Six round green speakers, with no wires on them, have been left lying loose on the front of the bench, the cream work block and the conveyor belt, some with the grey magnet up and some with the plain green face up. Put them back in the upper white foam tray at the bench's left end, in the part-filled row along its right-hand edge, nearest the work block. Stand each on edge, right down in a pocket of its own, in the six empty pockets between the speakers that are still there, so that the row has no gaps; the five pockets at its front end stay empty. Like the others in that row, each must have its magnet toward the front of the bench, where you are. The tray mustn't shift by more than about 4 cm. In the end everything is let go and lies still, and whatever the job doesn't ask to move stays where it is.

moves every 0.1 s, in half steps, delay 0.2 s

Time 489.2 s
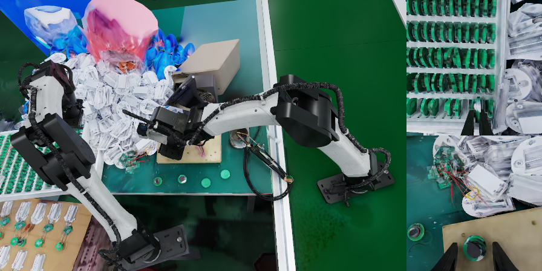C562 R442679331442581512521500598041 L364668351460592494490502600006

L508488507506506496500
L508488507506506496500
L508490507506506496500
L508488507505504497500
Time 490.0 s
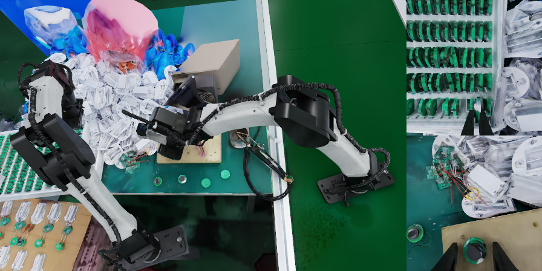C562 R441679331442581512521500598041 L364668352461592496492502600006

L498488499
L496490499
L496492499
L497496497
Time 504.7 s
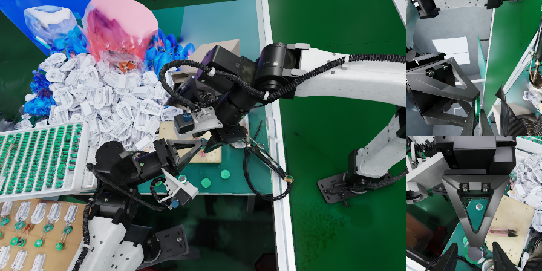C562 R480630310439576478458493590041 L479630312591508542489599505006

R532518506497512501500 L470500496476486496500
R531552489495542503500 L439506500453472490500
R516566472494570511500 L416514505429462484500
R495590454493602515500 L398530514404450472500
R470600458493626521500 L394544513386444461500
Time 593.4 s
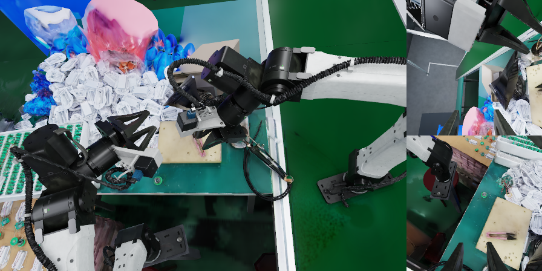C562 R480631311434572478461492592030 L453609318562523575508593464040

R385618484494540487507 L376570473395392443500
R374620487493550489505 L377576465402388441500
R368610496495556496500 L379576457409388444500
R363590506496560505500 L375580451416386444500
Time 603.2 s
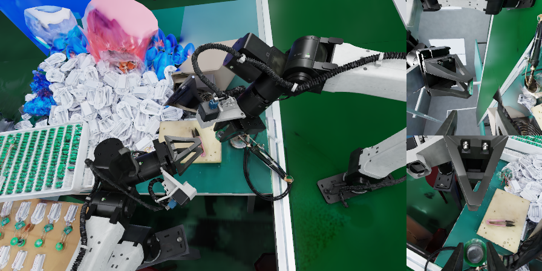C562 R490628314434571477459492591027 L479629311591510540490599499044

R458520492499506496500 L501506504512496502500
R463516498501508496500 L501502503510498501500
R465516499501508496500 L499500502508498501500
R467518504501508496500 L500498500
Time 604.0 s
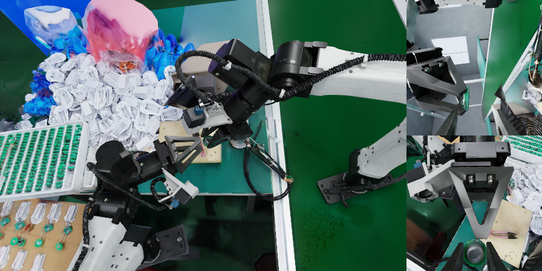C562 R483627310434570474457493590027 L479630312590508542489599505044

R481522506502506494500
R481524506502506494500
R481524506502506494500
R485520506501506496500
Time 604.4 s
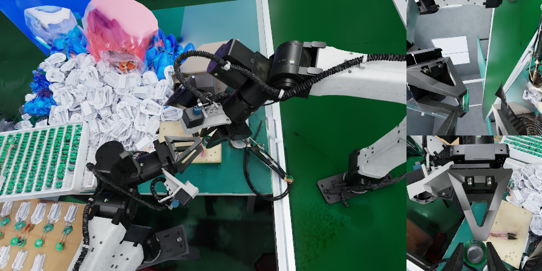C562 R482627310434570475458493590027 L479630312590508542489599505044

R490510505
R496504505
R499504502
R501506498
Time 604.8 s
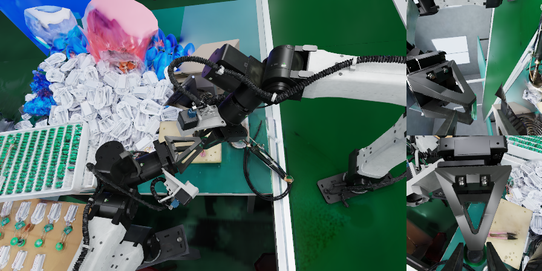C562 R480629311434572477460493591027 L479630312590508542489599505044

R503506499
R503506499
R503506499
R503506499
R503506499
R503506499
R503506499
R503506499
R503504499
hold
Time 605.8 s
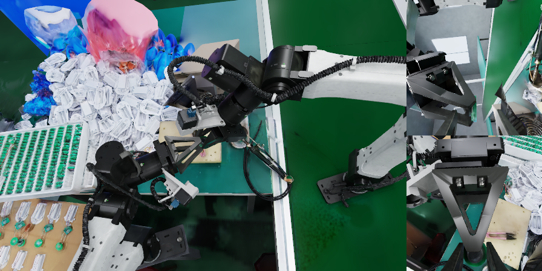C562 R480629311434571477460492592027 L479630312590508542489599505044

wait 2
R499504497
R495504496501498498500
R496504494
R494502494
R497496497 L500500500498500499486
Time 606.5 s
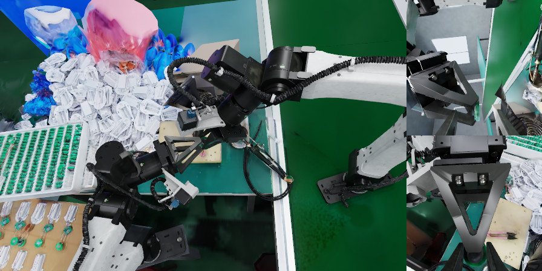C562 R480631311435572477460493591027 L479630312590508542489599505044

R498494499 L500500500498500499486
R498494499 L500500500498500499493
R498494499
R498494499
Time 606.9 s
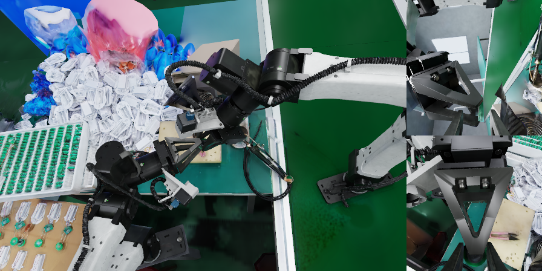C562 R480631310435572476460494591027 L479630312590508542489599505031

R498494499
R497494501 L500500500498500499491
R497494501 L500500500498500499491
R497494501
R497494501
R499494502
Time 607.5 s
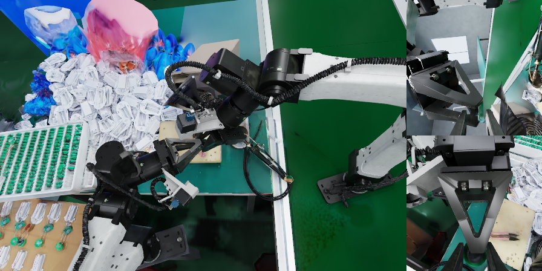C562 R480631310435572476459493591027 L479630312590508542489599504022

R499494502
R499496502 L500500500502500501484
L500500500502500501484
L500500500502500501494
hold
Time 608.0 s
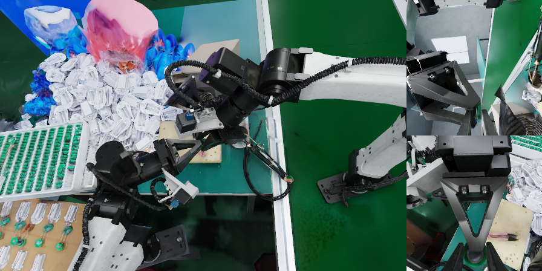C562 R479631310435572477460493591027 L479630312590508542489599504009

hold
hold
L500500500502500501506
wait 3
R500500500500500500515
R500500500500500500515
R500500500500500500510
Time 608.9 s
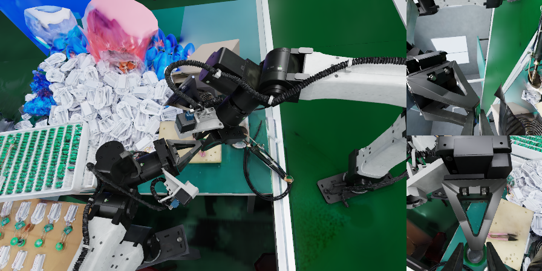C562 R479631310435572477460493591027 L479630312590508542489599504006

hold
hold
hold
R515500507 L486498497488494498500
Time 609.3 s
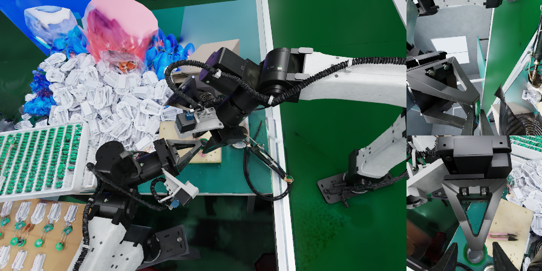C562 R479631310435572477460493591041 L479630312590508542489599504007

R529500514 L473498493479486495500
R556496521500498500507 L443502493453472488500
R583492528498498499507 L421508496430460483500
R602486524496496499506 L403516501404446472500
R602480516496494499500 L398516497391438461500
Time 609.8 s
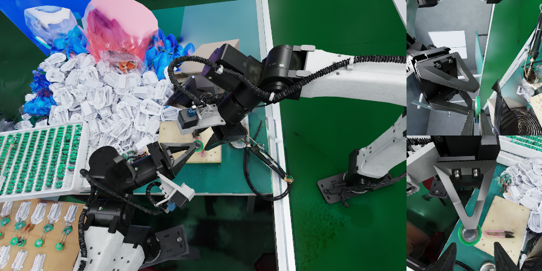C562 R480631312434572478460492591044 L476630311588509547490599500006

R586486502494490498500 L399524491382430449500
R572496493493490496500 L403530488381426441500
R550506483491490495500 L409536488385422434500
R535508478493490496500 L410540493386414432500
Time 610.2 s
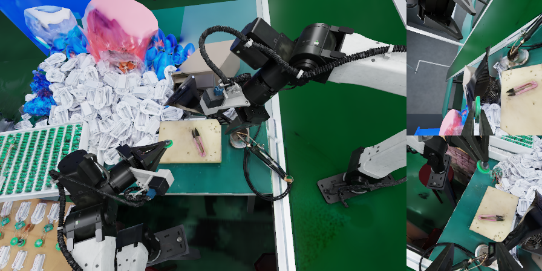C562 R493626320433571481463489592050 L454631314565525571516588455006

R527506477492492497500 L409540494393408430500
R524506479492492497500 L406534496399400432500
R522504480492494497500 L399532498407392432500
R521504482492496497500 L397530499411386434500
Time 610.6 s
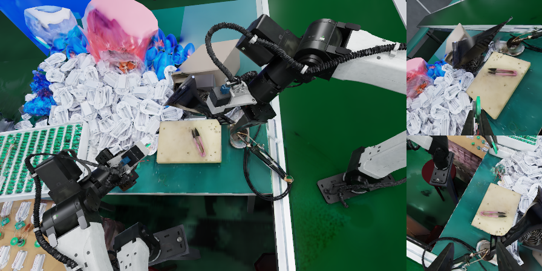C562 R496626320434572480461490592050 L439636314544546577561547437006

R518504485494496498500 L392528499418380436500
R512502489 L391526499421374440500
R506502496 L387526498426368443500
L384522499431364449500
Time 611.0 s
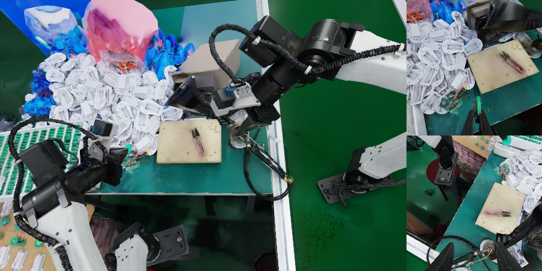C562 R498626319435572477459492591050 L427640314525566571592506462006

L379522497435360455500
L377522494438358458500
L372524492440356465500
L370522490443354470500
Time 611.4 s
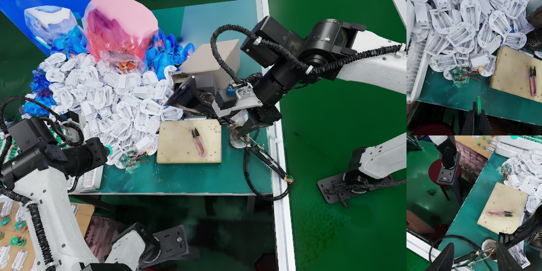C562 R499626318435572476458494591050 L412645316507585552594477524006

L362528489441354474500
L355534485442352478500
L360544482450376485500
L368550478456402492500
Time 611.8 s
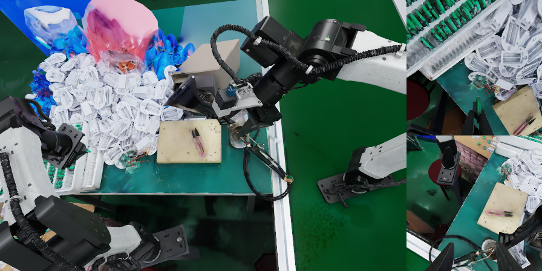C562 R499626318435572476458494591050 L390649320496597524545480587006

L405552474468436495500
L434552476477462499500
L468544476485480499500
L479536482491488501500
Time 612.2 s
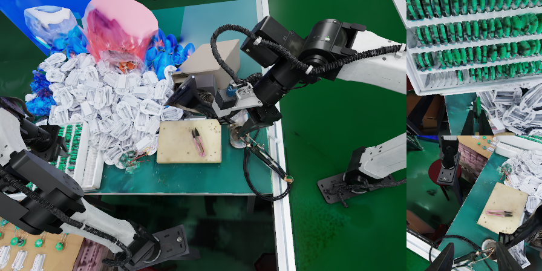C562 R499626318435572476458494591050 L371657321496600505502495600006

L482538485491490501500
L484536486491492501500
L481530487492492504500
L483530488490492503500
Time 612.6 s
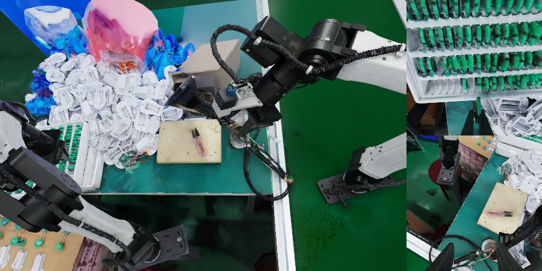C562 R499626318435572476458494591050 L370661320497600503498497600007

L484526486491492501500
L483522488491492501500
L486522487491492501500
L486522485491492501500
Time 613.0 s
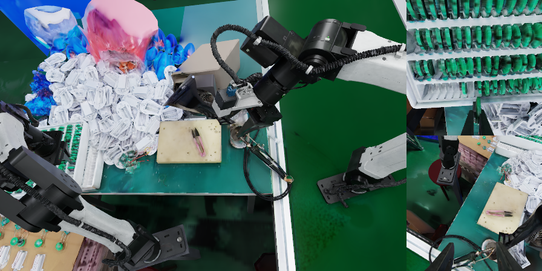C562 R499626318435572476458494591050 L370663320496600503498497600007

L486520485491492501500
L486518485491492501500
L486516485491492501500
L487516487492494499500
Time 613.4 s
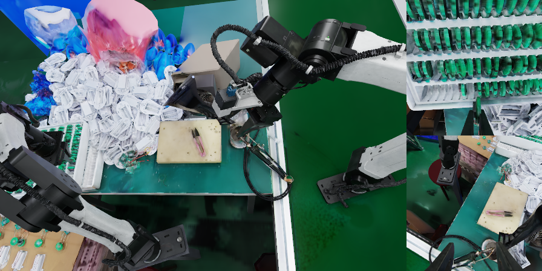C562 R499626318435572476458494591050 L369664320496600503498497600007

L492512491494496500500
L496506494
hold
hold
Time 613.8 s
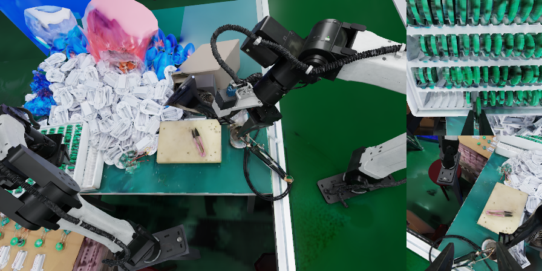C562 R499626318435572476458494591050 L368666319495600500495500600007

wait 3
L499498497499500502500
hold
L497498497
hold
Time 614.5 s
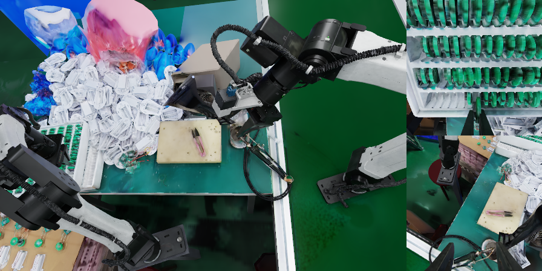C562 R499626318435572476458494591050 L368666318495600499495501600007

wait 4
L500504500498500499500
L500510500496500499500
L500510500
L502512501
L501512503
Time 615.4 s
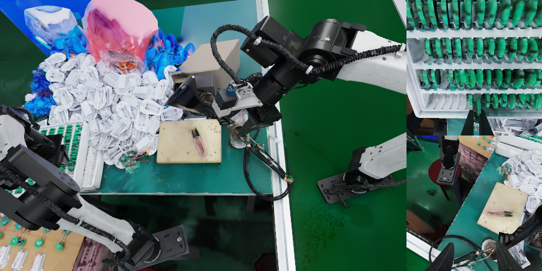C562 R499626318435572476458494591050 L367666318494600498494501600007

L501512503
L501512503
L501512503
L502510501
L504506501
L502502501
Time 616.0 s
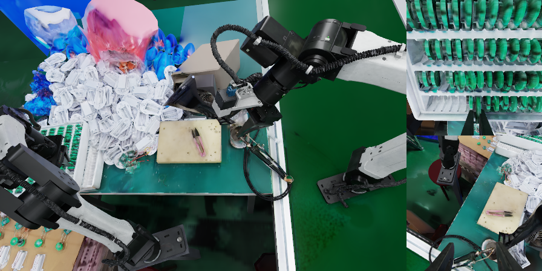C562 R499626318435572476458493591050 L367667318495600497494502600007

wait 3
L501502503499500497500
L501504503
L501502509503500497500
L501496515510500497500
L500496519511502498500
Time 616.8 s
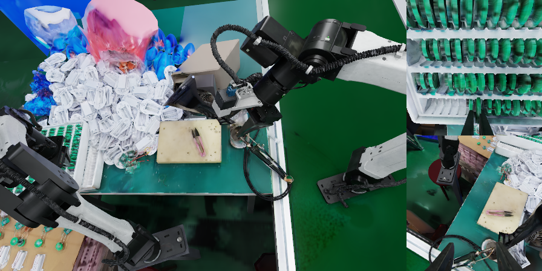C562 R499626318435572476458493591050 L367668318496600496494503600007

L501496522512502496500
L503496522512502496500
L504496520512502496500
L504500520510502495500
L504504520510502495500
L506504521508502494500
L504506520508502494500
L504506520508502494500
L504508518509502492500
L503508516506502494500
L502508511504502495500
L504508508502502494500
L501508503499502496500
L501508504
L500508506
L502508507
L502508507
L502508507
L500508506
L500506506
L502506507
L501496504502502501500
L499486502503500503500
L498478499504500506500
L498470499506500506500
L497462501509500510500
L499452502511500512500
L501452503508500507500
L502454501506500500500
L500458500
L504460499
L508472494
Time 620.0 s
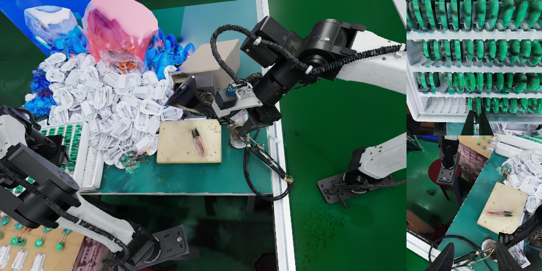C562 R499626318435572476458493591050 L366667318494600498494502600007

L511476493
L508476494
L508476494
L508476496
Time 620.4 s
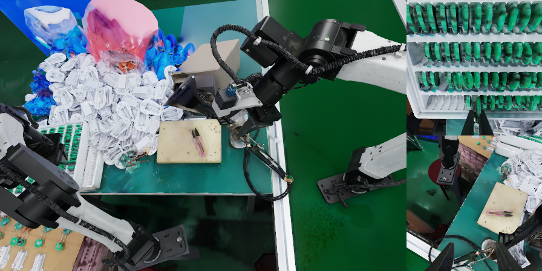C562 R499626318435572476458493591050 L366665319494600498494502600007

L505480497
L504484499
L502486501
L500488500
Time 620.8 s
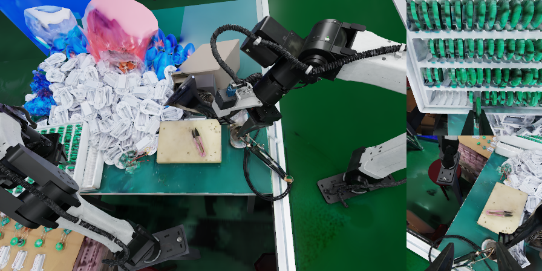C562 R499626318435572476458493591050 L367664318496600497493502600007

L499490502
L499494502
hold
hold
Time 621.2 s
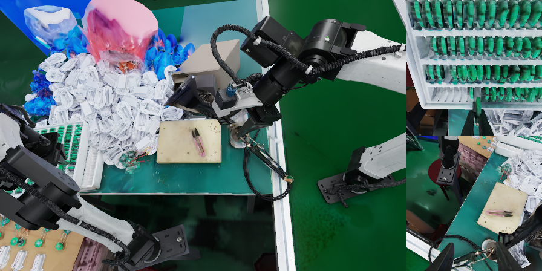C562 R499626318435572476458493591050 L367663318495600499493501600007

hold
L499504502
L499506504
L499512504
L499520504
L501522504
L501524504
L499526504
L498524506
L498522506
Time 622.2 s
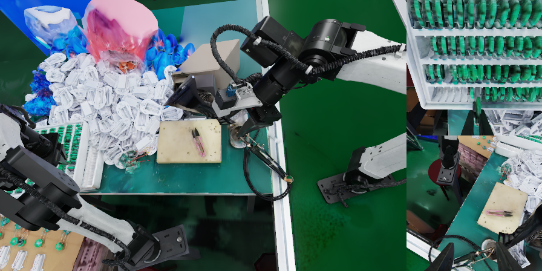C562 R499627318435572476458493591050 L367663318496600499493501600007

L498518506
L499518504
L499518504
L499518504
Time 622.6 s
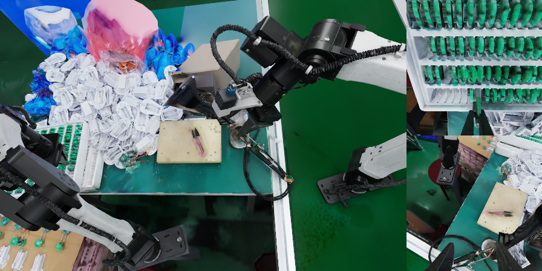C562 R499627318435572476458493591050 L367664318495600499493501600007

L499514504
L498508506
L499506504
L500506500
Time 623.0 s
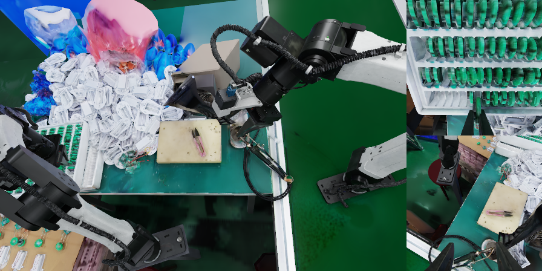C562 R499627318435572476458493591050 L367665318495600499493501600007

L501506498
L501504498
hold
hold
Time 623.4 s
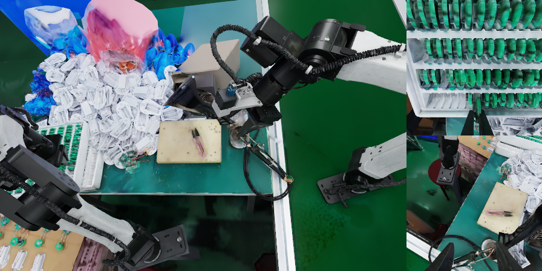C562 R499627318435572476458493591050 L367666318495600499493500600007

L502508501499500497500
L502516501497500495500
L502516501497500495500
L502518501497500495500
L502518501497500495500
L502518501496500494500
L502518501496500494500
L502516501497500495500
L502510501
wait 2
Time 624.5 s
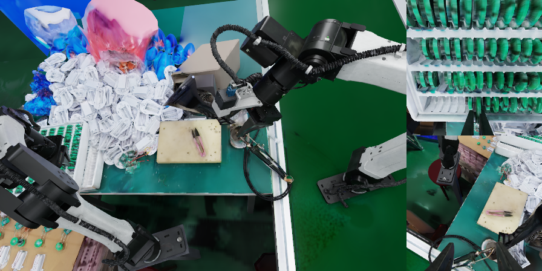C562 R499627318435572476458493591050 L367668318497600498493502600007

hold
L500502506503500499500
L501500515507500498500
L501500517509500499500
L499500516509500499500
L499500515509500499500
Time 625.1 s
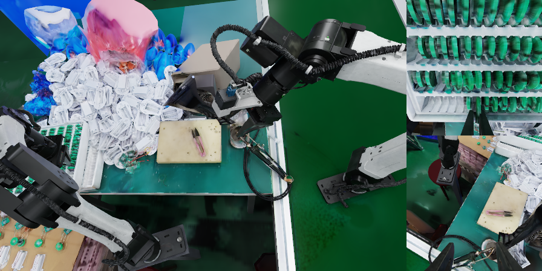C562 R499627318435572476458493591050 L367668319498600499493501600007

L502502513508500496500
L502504513508500496500
L502508513506500496500
L503510516506500496500
L503510516506502496500
L502510513506500496500
L500508513506500496500
L501508511503500497500
L502506507
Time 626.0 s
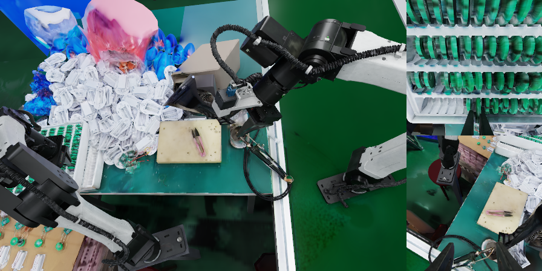C562 R499627318435572476458493591050 L367669319499600499493501600007

L499504502500500500500
L497502495497500501500
L499502497
L496502499
L496502499
L496502499
L496502499
L496502499
L496502499
L496502499
L496502499
hold
L498502499500500500514
L498500499498500499505
